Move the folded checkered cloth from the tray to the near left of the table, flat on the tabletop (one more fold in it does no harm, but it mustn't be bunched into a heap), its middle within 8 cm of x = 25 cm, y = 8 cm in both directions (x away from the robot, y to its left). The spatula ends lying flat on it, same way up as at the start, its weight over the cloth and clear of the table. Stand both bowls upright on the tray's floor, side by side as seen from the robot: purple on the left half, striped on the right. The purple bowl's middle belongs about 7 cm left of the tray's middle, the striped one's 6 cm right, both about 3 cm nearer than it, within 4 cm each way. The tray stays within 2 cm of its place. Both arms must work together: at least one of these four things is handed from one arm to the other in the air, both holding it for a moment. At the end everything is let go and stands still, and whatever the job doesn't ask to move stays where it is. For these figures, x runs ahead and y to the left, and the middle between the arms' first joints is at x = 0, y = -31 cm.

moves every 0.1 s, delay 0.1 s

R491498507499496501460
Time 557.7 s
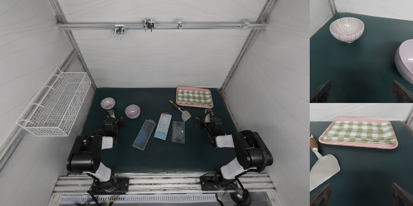C551 R587706380501544590600502498093 L428705381481545587598500521093

R483496515497492502460
R473492524496488503462
R465490531496484504482
R464493527495483504490
R463499525493482504500
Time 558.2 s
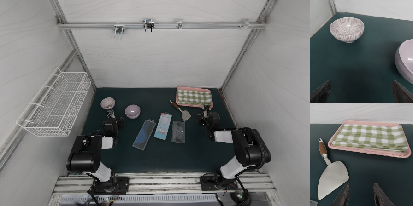C551 R581703388491546589600505508037 L428705381481545587598500521093

R462502524492482504500
R463502523493482504500
R461504524493482504500
R461506524493481504500
R462507523493482503500
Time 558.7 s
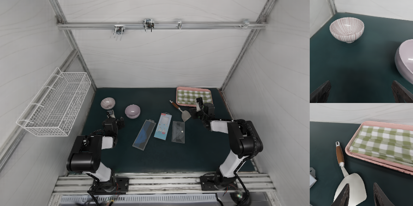C551 R569703399472550582596511526036 L428705381481545587598500521093

R462510522493481504500
R464511520493482504500
R467511518494483504500
R474509511495487503500
R477507508496488502500
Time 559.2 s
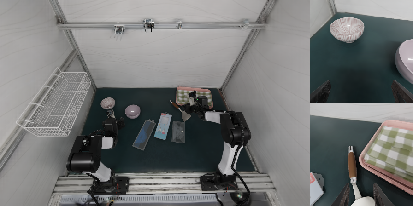C551 R557706410455554571589518542036 L428705381481545587598500521093

R479506507497490502500
R481505509498490502500
R483506507498491502500
R485505506498492501500
R488503504498494501500
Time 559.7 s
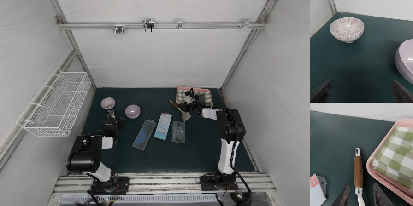C551 R552708413448555565584522549036 L428705381481545587598500521093

R488502504499494501500
R488502504499494501500
R488503505499494501500
R489504504498494501500
R491503502499495501500
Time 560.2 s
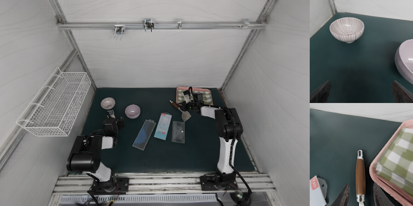C551 R549709416444555562582523553036 L428705381481545587598500521093

R492502501499496501500
R493502500499497501500
R494501500500497501500
R494501501500497501500
R494501501500497501500
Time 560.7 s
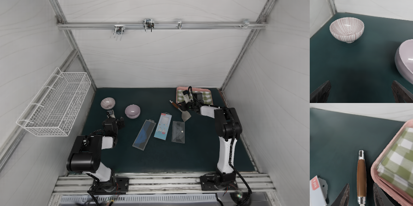C551 R549709416443556561581524554036 L428705381481545587598500521093

R495501501
R496500500
hold
hold
hold
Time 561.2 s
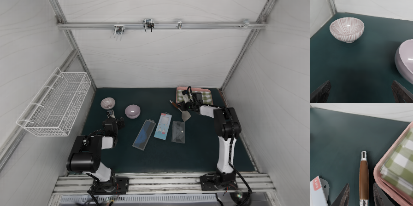C551 R547709416441555559579525556036 L428705381481545587598500521093

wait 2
R502506497
R503512494500502500500
R503517493
R503521493
R503519495
R502515497
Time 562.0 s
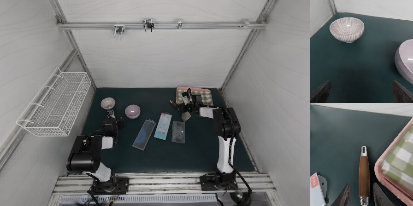C551 R547713414441556559579525556036 L428705381481545587598500521093

R502513498
R501512499
R501512498
R501511497
R502510497500503500500
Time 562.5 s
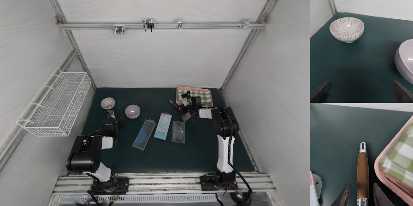C551 R547717414441555559579525556036 L428705381481545587598500521093

R502510498500503500500
R503509498500503500500
R503508498499503499500
R504506498499503499500
R504506498499503499500
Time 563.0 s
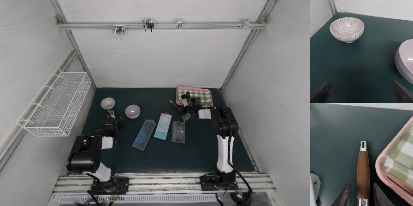C551 R547718414441555559579524556036 L428705381481545587598500521093

R504506498499503500500
R504506498499503500500
R503506497499503500500
R503506497498503500500
R502506497497502499500
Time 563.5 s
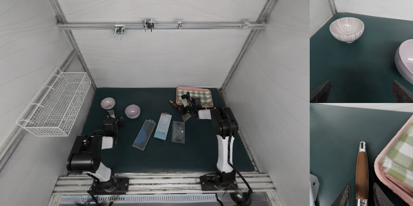C551 R547718415442553561580523556036 L428705381481545587598500521093

R502506496496501499500
R502506495496501499500
R501506495496500500500
R501506495496500500500
R501505495497500500500
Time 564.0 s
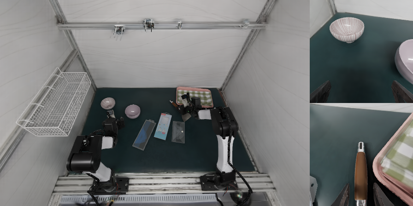C551 R547718415443553562581523555036 L428705381481545587598500521093

R501505495497500500500
R501505495497500500500
R501505495497500500500
R501504496
R501504496498500500464
R501504496497500500464
R501504497498500500483
R501504497498500499482
R501504498499500499482
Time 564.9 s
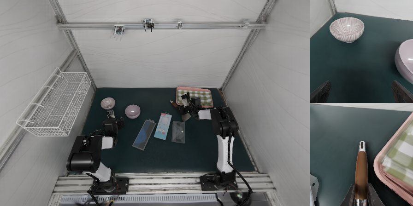C551 R547718414442554562580524555019 L428705381481545587598500521093

R501503498
R501504498
R501504498
R501504498
R501504498
R501504498
R501504498
R501504498
R501491497 L510489494497500497460
R502478496 L521479487495499495460
R501465495 L532474485492499492474
R500454496 L537476488491497490495
R499448500505500500490 L531491488487495490500
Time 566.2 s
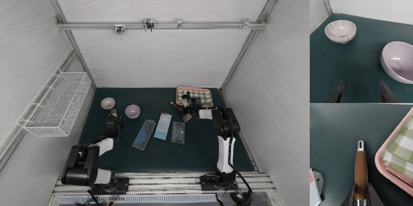C551 R548717411444559558581527552018 L436697379486547587598496518051

R491441497513499501490 L531503485483494490500
R483434495520499501490 L531503485482493490500
R477430494525498501490 L531497487485494490500
R472428497531498502490 L531490489486493490500
R471429501535499502490 L530491488486493491500
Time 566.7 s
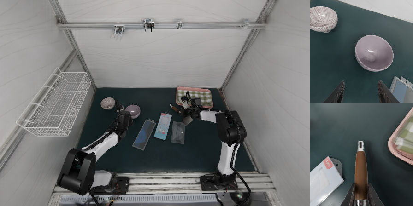C551 R545712400446564554582526551018 L453693376493561579597485520050

R471432501537500503490 L530490488485493491500
R469430501538500503490 L531491490485494491500
R477431512535501505490 L517497491488494495500
R486431522531501506490 L506502492491495498500
R493433529528501507490 L497507492493496500500
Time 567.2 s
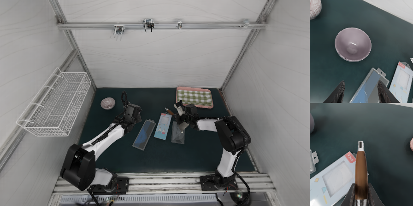C551 R535709390447558562581514557018 L466687374499571571594476525050

R487433517530501507490 L510499496492497498500
R479432506533500506490 L523490500491497495500
R472429497536500506490 L536483506490498492500
R473428504534499507490 L525488502491498494500
R483429516531500508490 L510498497492497497500
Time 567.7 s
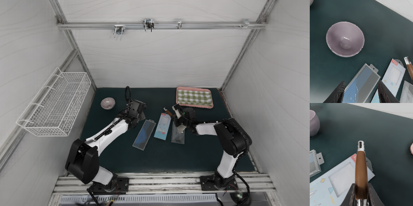C551 R531708385448552567581506558018 L474683376502576565592473528050

R492431524527501508490 L499506492493497500500
R488431515530502507490 L511500497492498498500
R480430504532501506490 L524492503491498495500
R475428499534500507490 L535485510490499492500
R477429503531499508490 L525490505492499494500
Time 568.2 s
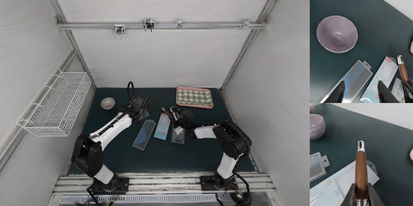C551 R528705384449547572582500557018 L478682376504580560590471532050

R487430513528500509490 L510498498493498497500
R488429513529502509490 L512499498490498497500
R485430508530501509490 L522494504489498496500
R484431505529501509490 L534487512489499493500
R483432504528500510490 L534489509488499493500
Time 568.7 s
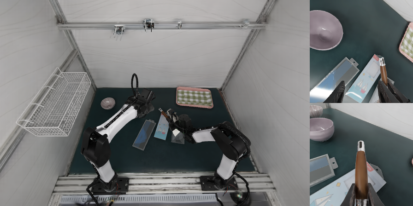C551 R523703380449540576580492559018 L487677381510583555587466535050

R486432508526501510490 L529493504487499494500
R490434510525501511490 L519498498488499496500
R491436511523501511490 L515500496488499497500
R492438512521500511490 L512501495489499498500
R492439512520500511490 L513500497491499498500
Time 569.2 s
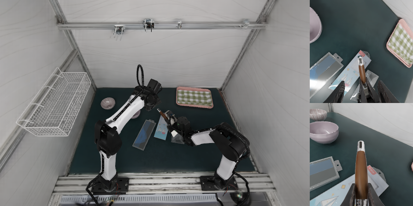C551 R520701378449535578580487559018 L500671387519586547583460539050

R492440511520500511490 L511502496492499499500
R492440511520500511490 L508504495492499500500
R492442511519500510490 L506504495493499501500
R493449510517500510490 L505504496494499501500
R494460508513500508490 L505504496494500501500
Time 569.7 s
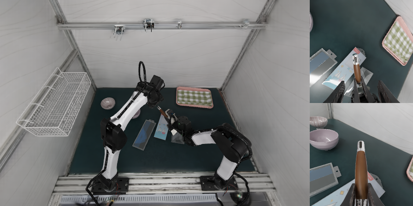C551 R519694379448528581580484557018 L504669388522588543581459542050

R495472506509500507490 L506503497494500500500
R497482504506500505490 L506504497494500500500
R498488502504500503490 L503505496495500501500
R499494501502500502490 L501507494495500502500
L499507494496499502500
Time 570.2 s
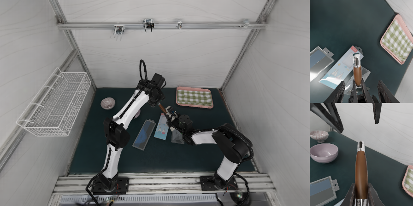C551 R518686381446517583581483556018 L506668389524588541581459542050

L500506495496499502500
L500506496497500502500
R500502500 L500506496497500502500
R500502500 L500505496497500502500
R500502500 L500504498
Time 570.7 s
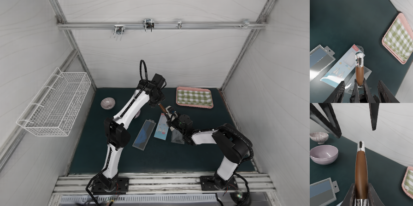C551 R518685381446516583581483556018 L506669388523589539581461544050

R500502500 L499501499
R500502500
R500502500
R500502500
R500502500 L500498501
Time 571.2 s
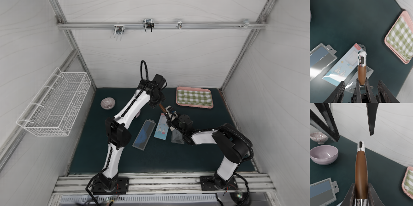C551 R518685381446516583581483556018 L506670388521590537581462544050

R500503500
R500503499
R500503499
R500502500
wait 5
L501505503
L502511506
L504518509
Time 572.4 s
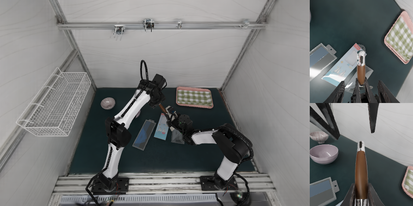C551 R518686381446516583581483556018 L506670388522590537581462544050

L504524509
L504524509
L504521509
L503519508
L502518507
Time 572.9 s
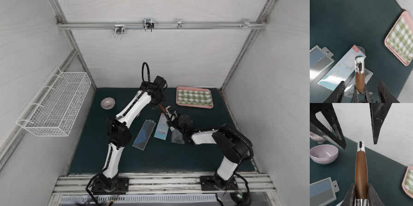C551 R518686381446516583581483556018 L508675390522590538581461544050

L502519506
L502519506
L501518505
L500518504
L500518504
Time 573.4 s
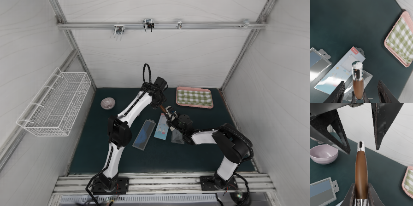C551 R518686381446516583581483556018 L509677392523589539581461544050

L500516503
L500515502
L499513502
L499512501
L499513501
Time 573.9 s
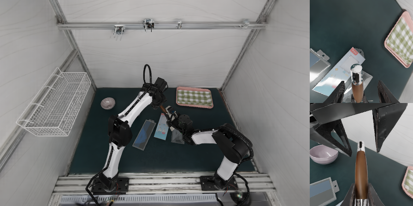C551 R518686381446516583581483556018 L510679392523589539581460544050

L499511500
L499507500
hold
hold
hold
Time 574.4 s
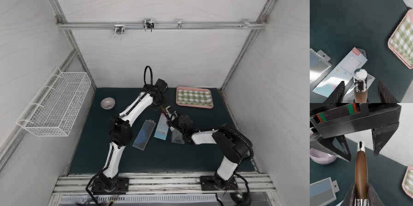C551 R518686381446516583581483556018 L510682392522590537581462544050

L500499500500500500460
L500499500500500500460
L500499499500500500468
L500499500500500499482
L500499500501500499482
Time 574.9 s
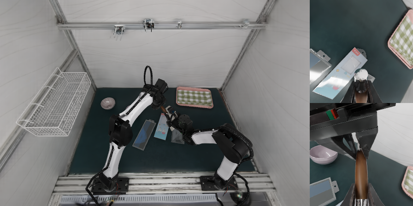C551 R518686381447516583581483556018 L510682392521590537581462544018

L500499500501500499482
hold
R500498500 L499496499
R500497500 L499495499
R500497500 L499495499
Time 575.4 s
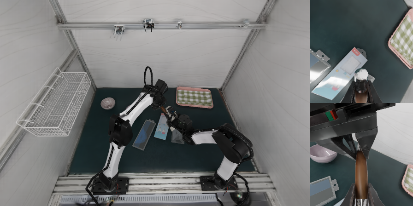C551 R518687381447518583582484555018 L510683393522590537581462545018

R500497500 L499495500
R500497500 L499495500
R500497500 L498495500
R500497500 L499495500
R500498500 L499496499
L500498499
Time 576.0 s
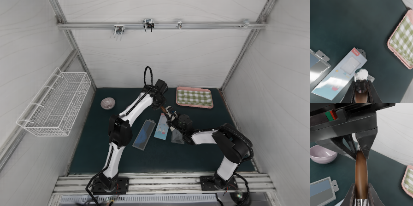C551 R518686381447517583582483555018 L510683393522590538581461544018

hold
hold
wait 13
R500501499500500500524
R500501499500500500524
R500502499500500500520
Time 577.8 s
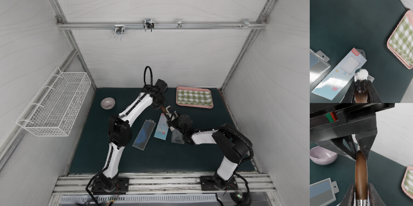C551 R518684381446514583581483556031 L510682392522590538581462544018

R502509500497501498500 L500497502
R503512500496501497500 L501496504
R503512500496501497500 L501496504
R503512500496501497500 L501496504
R502510499497501497500 L501496504
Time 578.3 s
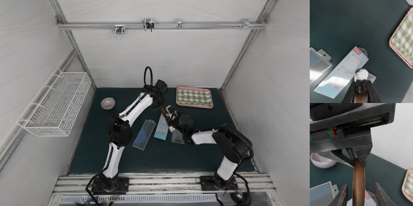C551 R517683381445512583581483556041 L509683391522591536582463544018

R507497491497501498500 L501496503
R512483482 L501496503
R515470477 L502496503
R517462472502501502500 L501497503
R520470469501503503500 L501497503
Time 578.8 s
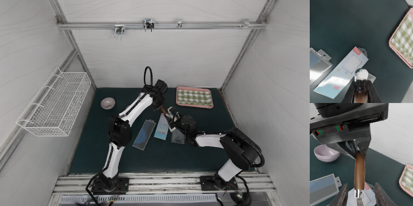C551 R521681375446517582581483557041 L510683392522590537582462544018

R522484469498503502500 L500499502
R524494479494507504500 L492488496502500502490
R525497490493510507500 L484477490504500503490
R525501496492513509500 L477467486505500504490
R525502500491514510500 L469462482507501506490
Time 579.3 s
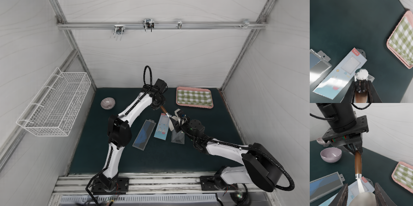C551 R528675366449516584584489553041 L509679392522589540581461543018

R526499502491514511500 L464464482508502509490
R526495503492514512500 L461473482508502512490
R520494502495511510500 L471488488505502511490
R522496504494512510500 L471490489506502511490
R524497505493513510500 L470488490507502512490
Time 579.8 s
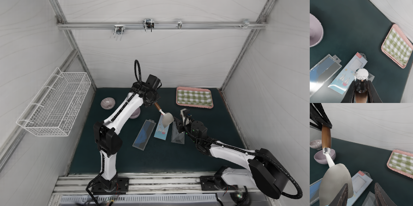C551 R535676365458521589591503542041 L498663387518584552583459538018

R526496505492514511500 L468485490508502512490
R527495506493515512500 L466475492511502512490
R526496508492516512500 L464472493513502512490
R525497510493515512500 L466475494512502512490
R524495512493515513500 L466476494512502512490
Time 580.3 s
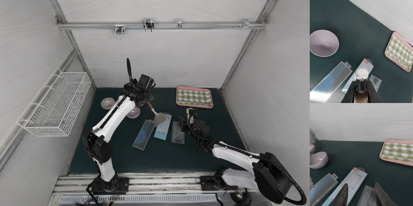C551 R543678366469527591595517527041 L486654384510578561588464532018

R523490515494516514500 L467476495513502513490
R521487515495515513500 L469478496512502513490
R521489517495515513500 L468476496513502513490
R521495518494515513500 L468473497513502513490
R520498517494515512500 L469476497512502512490
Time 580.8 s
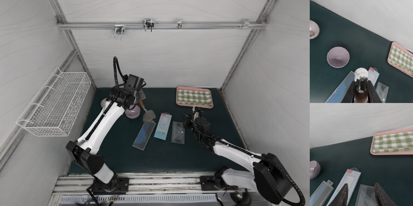C551 R551680370481533592594532508041 L473642381503568573592469525018

R519500519493515512500 L469474497513502512490
R519500521493515512500 L469474497513502513490
R518498522494515512500 L472476498512502513490
R517500522494515512500 L472473498513503513490
R516502523494515512500 L472472499513503513490
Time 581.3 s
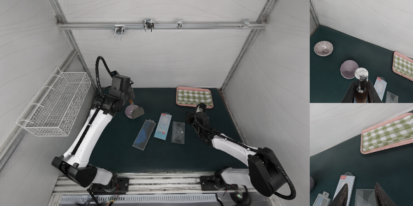C551 R557683376491542590589543488041 L460630378497555583595475520018

R516503523494515512500 L473474499512503512490
R516503524494515512500 L475472500513503512490
R516503524494515512500 L476472500513504512490
R514502523494514511500 L479475501512504511490
R515504523494514512500 L478472502512505511490
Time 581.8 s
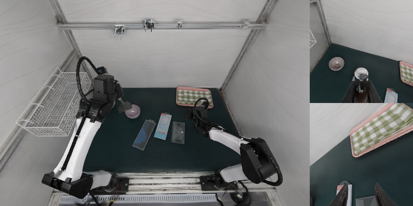C551 R563688384500551586579552469041 L447618375490540591597484518018

R515505523493515512500 L479470503513506511490
R514505521493514511500 L482473504512506511490
R514507524492515512500 L485474504511506510490
R515510525491516514500 L486474504511507510490
R518513529489518516500 L489479506509506508490
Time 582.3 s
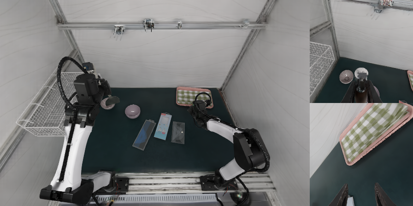C551 R568692392508560580565558450041 L435607374486526596598492516018

R519515528488519516500 L493481506509506507490
R518516527487519517500 L502486506507506505490
R518517526487519517500 L505489505506506504490
R518518525486519517500 L506492505504505503490
R519520524486519516500 L505494505503504502490
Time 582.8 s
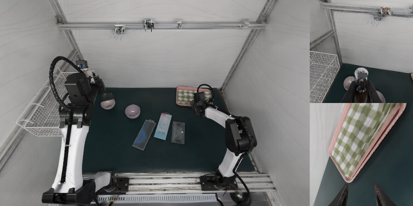C551 R575698405512572568538560430041 L431603374488520597599496513018

R518521523485519516500 L504496505503503502490
R518522522485519516500 L504496505503503502490
R513516512488513512500 L503496505503502501490
R512515509489512511500 L502499504
R511514507489511509500 L501502503
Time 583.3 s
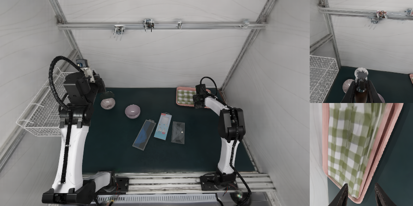C551 R582705416511583555511554416041 L432601375490517598599497511018

R511512513491511509500 L501504503
R510512508492508507500 L500504502
R509512503492507506500 L500503501
R508509502493506505500 L500503501
R507507505494506504500 L500502501
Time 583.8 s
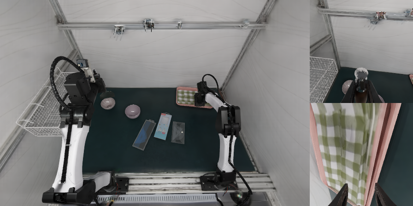C551 R585708420508588548498548412041 L432601375490516598599497510018

R507507504494506504500
R508507503494505503500
R508508502494505503500
R508508502495504503500
R507507502495504502500
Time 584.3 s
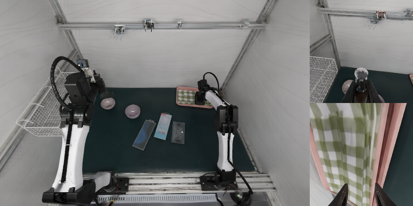C551 R586710423506590543490544411041 L432601375490516598599497510018

R506506500496503502500
R505504499497502501500
R504504497497501500500
R505503498
R505503498
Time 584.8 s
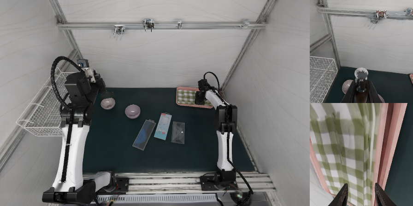C551 R587711424505591541487542410041 L432602376490517598599497510018

R505502499
R504502499
R503502500
hold
hold
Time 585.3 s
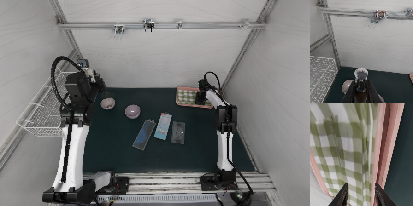C551 R588711423506592540486540410041 L432602376490517598599497510018

hold
hold
hold
R500503500500500500482
R500508499499500500482
R500514498497500500490
